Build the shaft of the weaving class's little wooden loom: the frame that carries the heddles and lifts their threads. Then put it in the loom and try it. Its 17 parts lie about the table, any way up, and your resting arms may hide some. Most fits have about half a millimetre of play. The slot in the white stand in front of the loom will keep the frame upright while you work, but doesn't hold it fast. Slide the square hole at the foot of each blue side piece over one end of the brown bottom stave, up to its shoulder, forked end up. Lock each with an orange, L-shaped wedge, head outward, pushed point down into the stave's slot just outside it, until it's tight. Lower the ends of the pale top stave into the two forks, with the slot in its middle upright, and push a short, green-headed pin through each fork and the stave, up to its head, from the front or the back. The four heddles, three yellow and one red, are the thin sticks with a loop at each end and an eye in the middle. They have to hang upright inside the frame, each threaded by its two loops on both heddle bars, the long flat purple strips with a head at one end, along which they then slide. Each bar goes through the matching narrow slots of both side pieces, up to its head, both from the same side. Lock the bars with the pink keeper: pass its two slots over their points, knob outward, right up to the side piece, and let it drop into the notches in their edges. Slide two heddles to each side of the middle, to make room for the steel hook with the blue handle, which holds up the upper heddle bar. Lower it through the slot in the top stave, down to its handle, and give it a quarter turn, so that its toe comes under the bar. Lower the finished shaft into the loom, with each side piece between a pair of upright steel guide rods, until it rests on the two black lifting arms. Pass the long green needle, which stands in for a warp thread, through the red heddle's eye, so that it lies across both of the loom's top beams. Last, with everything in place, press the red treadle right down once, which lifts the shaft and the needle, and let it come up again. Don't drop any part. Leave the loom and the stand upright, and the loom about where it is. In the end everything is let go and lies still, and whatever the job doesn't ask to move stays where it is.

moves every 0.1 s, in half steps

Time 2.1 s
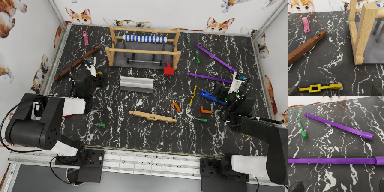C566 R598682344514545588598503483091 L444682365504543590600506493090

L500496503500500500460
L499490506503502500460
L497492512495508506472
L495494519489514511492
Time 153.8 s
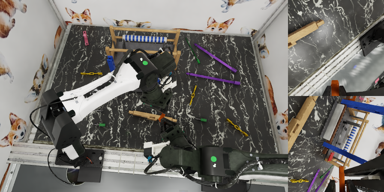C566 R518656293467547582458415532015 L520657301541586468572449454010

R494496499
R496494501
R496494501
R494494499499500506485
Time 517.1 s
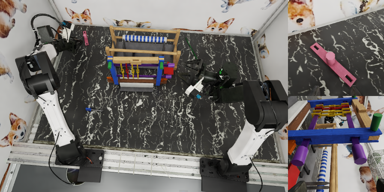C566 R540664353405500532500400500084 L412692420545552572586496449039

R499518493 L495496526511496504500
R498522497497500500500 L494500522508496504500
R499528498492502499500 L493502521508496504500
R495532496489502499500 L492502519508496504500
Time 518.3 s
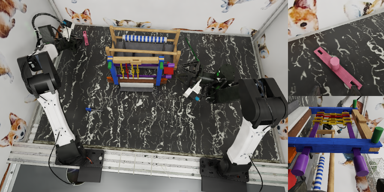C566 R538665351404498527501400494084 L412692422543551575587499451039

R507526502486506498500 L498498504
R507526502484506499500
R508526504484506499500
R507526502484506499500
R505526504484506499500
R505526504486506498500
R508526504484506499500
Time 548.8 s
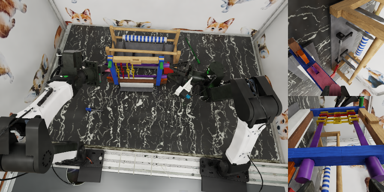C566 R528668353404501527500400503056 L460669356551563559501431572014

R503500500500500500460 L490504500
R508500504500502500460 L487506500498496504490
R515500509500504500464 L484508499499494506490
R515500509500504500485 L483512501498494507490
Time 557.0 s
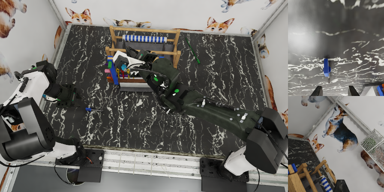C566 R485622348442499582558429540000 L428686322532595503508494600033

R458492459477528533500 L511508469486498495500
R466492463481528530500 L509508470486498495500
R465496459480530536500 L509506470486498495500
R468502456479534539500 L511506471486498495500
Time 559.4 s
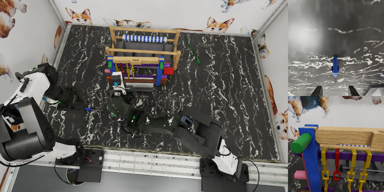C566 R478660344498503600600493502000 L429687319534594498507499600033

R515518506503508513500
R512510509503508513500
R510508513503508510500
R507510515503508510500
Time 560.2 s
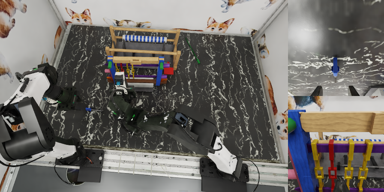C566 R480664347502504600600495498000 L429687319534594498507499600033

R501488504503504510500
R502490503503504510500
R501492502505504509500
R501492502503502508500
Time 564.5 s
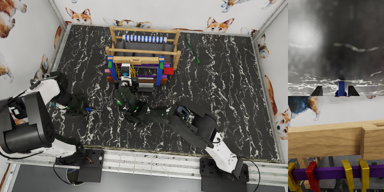C566 R484663356502501600600503498000 L434699316533594497506501600033

R543478497 L501498512
R545478496 L501498512
R545478496 L501496512
R549478498 L502496509
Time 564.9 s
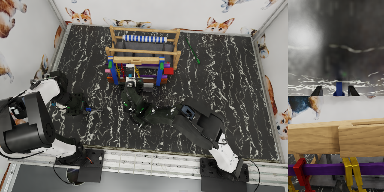C566 R488664355498502600600502502000 L433699317533594498506500600033

R547478502 L502496506
R546482504502508499500 L502496506502500499493
R540486502500506497500 L502496506502500499493
R532488495 L504496505
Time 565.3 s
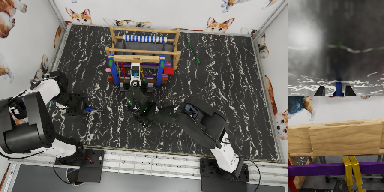C566 R492663356500501600600503500000 L433699317533594498506500600027

R532492493 L502496506
R532492495499504496500 L502496506
R536494500498506494500 L502496506502500499494
R541498504497510492500 L502496506502500499494
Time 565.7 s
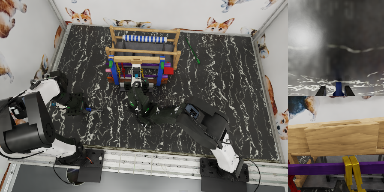C566 R493663356498501600600504502000 L433699317533594498506500600023

R539498505497510492500 L502496506
R539498505497510492500 L502496506502500499494
R539498505497510492500 L502496506502500499494
R538498503497510492500 L502496506
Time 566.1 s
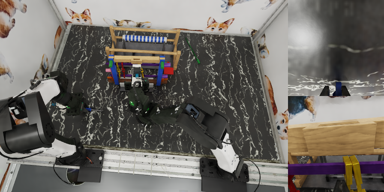C566 R493663356498501600600504502000 L433699317533594498506500600016

R538498503497510492500 L502496506
R536498505497510492500 L501496504
R535498503497510492500 L501496504
R535498503497510492500 L499496506502500499484
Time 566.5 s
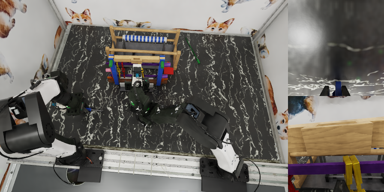C566 R493663356499501600600504501000 L434699317534594498506500600011

R534498501497508492500 L498496504502500499484
R534498501497508492500 L498496504503500500494
R534498501497508492500 L498496504503500500494
R532498503497508492500 L498498504503500500494
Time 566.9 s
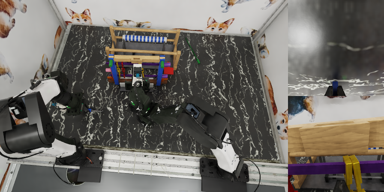C566 R494663356499500600600504501000 L434699317534594498506500600006

R531498501495508491500 L498498504
R527498502497508492500 L498498504
R524498502497508492500 L498498504
R524498502497508492500 L498496504
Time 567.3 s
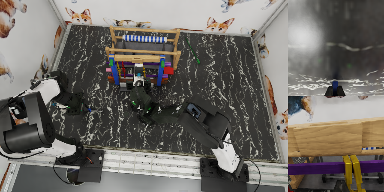C566 R496663356501501600600503499000 L434699318534594498506499600006

R520498500497506492500 L500498503
R513498497497504492500 L500498503
R510498497497502492500 L500496503
R510498497498502494500 L498496501
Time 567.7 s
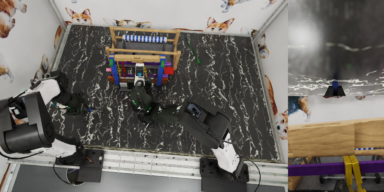C566 R497663357502501600600503498000 L434699318534594499506499600006

R510498497498502494500
R510498497498502494500
R510498497498502494500
R509498498498500494500
R508498497498500494500
R506498498498500494500
R503498498
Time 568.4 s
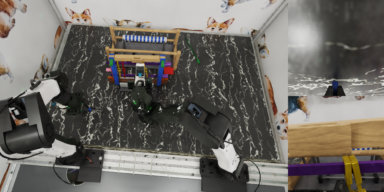C566 R497663357503501600600502497000 L434699318534594499506499600006

R503498498
R503498498
R503498498
R503498498
R503498498
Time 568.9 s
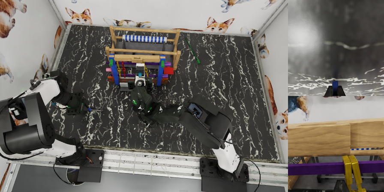C566 R498663356503502600600501497000 L434699318534594499506498600006

hold
hold
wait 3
R498498494 L499494506503500500494
R497500492500502500500 L496486511506500501494
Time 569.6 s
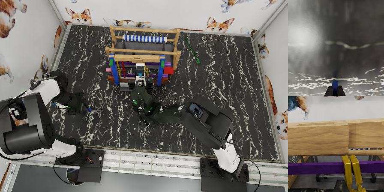C566 R498664356503502600600500497000 L434698318534594500506498600006

R494500482 L497480510
R489500476 L498474507
R488500469500502503500 L498470501500500500494
R485498461 L498468497
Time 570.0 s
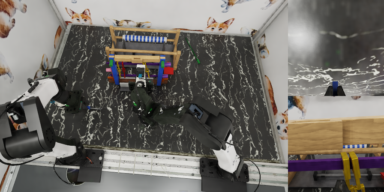C566 R499664354506503600600498494000 L434694319533594502507496600006

R476496450499496498500 L502454499500508497494
R469492443497494492500 L503442500505514496494
R452464448497488490532 L508442507509522493494
R440442455497480487532 L512448506511526491494
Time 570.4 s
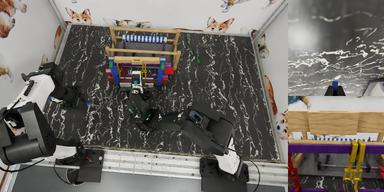C566 R495664347503505600600492497020 L434686321535594504513491599006

R431428463497476487522 L516458505513528490494
R440436475499480493500 L512472503509522493494
R436432473499476488500 L513468507514526492494
R439432467495472481500 L514464515517530492494
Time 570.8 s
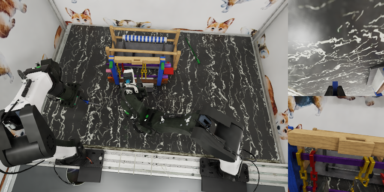C566 R489656343496507600599484505032 L436681322539592504525485596006

R440432465494472479500 L513464517519528492494
R439416467493466478500 L516458521522534493494
R440412471492462473500 L518456519527538492494
R453422491487460467500 L520448522531542491494
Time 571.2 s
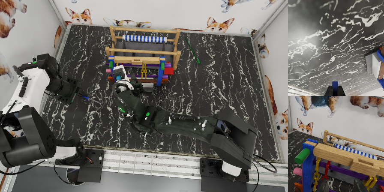C566 R484644340485513598594472518032 L437675325543590508538474589006

R463430508486460465500 L520448522533544490494
R472446516483458465500 L522448521534546491494
R479460522482456464500 L522448521534546491494
R481468518479452466500 L523448520537546492494
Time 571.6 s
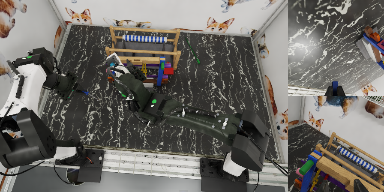C566 R482635344472524593584459536032 L439667328548587512554459574006

R481468512478448469500 L525448519537546492494
R488468507478446474500 L525448519537546492494
R494466505476444478500 L525448519537546492494
R501466502475444484500 L524452522538546491494
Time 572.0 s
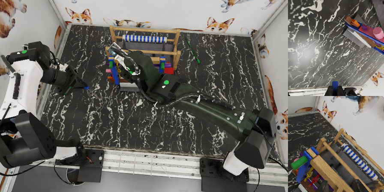C566 R485632349460540582568453556032 L442659331554583516566447553006

R505466496475442487500 L526456520537544492494
R503478488475448491500 L522466518532538493494
R497488482478452494500 L521472517528532494494
R491498479479456496500 L518476516524528494494
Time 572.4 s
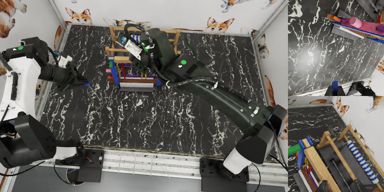C566 R491630352450553568554457573032 L444654332558579518572439533006

R491500482480460498500 L516476518521526494494
R501492482477456500500 L519468521528530494494
R514486482474450502500 L521462524532534493494
R529490482468448505500 L525458526538538493494
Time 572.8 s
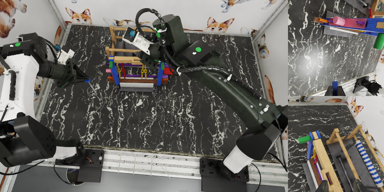C566 R496626351440559554540464584032 L446648334562576520575435515006

R537498476465446507500 L528454526541542494494
R535512467459442509500 L528456526541542494494
R535522463457442513500 L531456527541542494494
R533540474454444516500 L531458527539540495494
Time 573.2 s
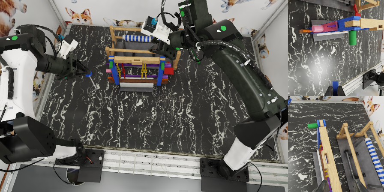C566 R508625352430564532524479595032 L450641336566572522575435488006

R535556483454450518500 L531458527538540493494
R518550484462458517500 L524470522531532494494
R516540485469466519500 L526470523531532494494
R520520490476472524500 L530468525534534494494
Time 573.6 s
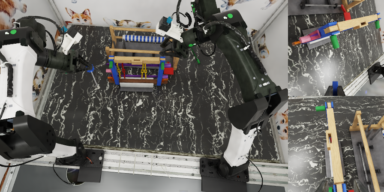C566 R517632354425565511512496599032 L453635338570568521571438467006

R506502488484478522500 L536460530539538492494
R491500489489482519500 L539456531542540492494
R483502488491486515500 L542458531542540492494
R475500491493488513500 L543460532542542492494
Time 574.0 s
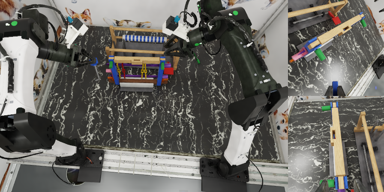C566 R520632353421562506508499600032 L458629341574564520562446444006

R476502496493490511500 L549462533541542494494
R478504497493492511500 L551464536541542494494
R478506497493492511500 L555468535539542492494
R478506497492492509500 L558470536539542492494
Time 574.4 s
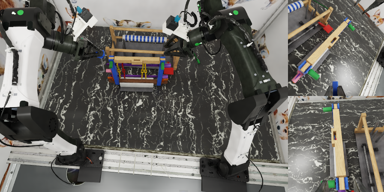C566 R520632353421561506507499600032 L466623345578561516548458423006

R478508497492492509500 L565476538538542491494
R478508497492492509500 L571478539538542491494
R478508497492494509500 L575480535538542491494
R478506497493494511500 L578482535540542489494
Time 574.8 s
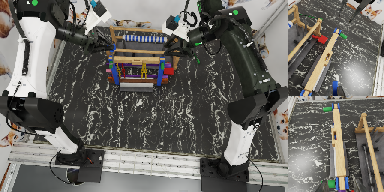C566 R520632353421561506507500600032 L476619348581557509530472409006

R478508497493494511500 L580484534541542488494
R478506497493492511500 L578486535543542487494
R478502497495492509500 L559490533533532487494
R478500497495494509500 L553494530529526488494
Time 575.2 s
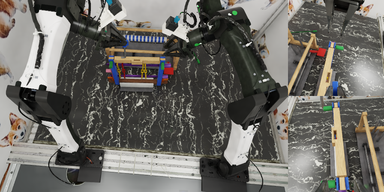C566 R520632353421561505507500600032 L487617351584554502511487402006

R478500497495494509500 L550496525524524489494
R478502497495494509500 L552498521523522487494
R478502497495494509500 L546498520519520488494
R478502497495494509500 L533510517513514490494
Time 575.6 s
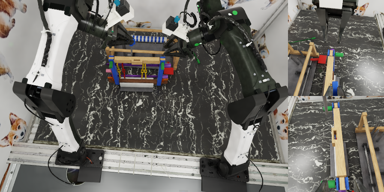C566 R520632353421561505507500600032 L492617351585553499502495400006

R478502497495494509500 L523516520508510491494
R478502497495494509500 L521522517504508492494
R480502498495494509500 L519526515502506493494
R484504499495494506500 L521524514502506493494
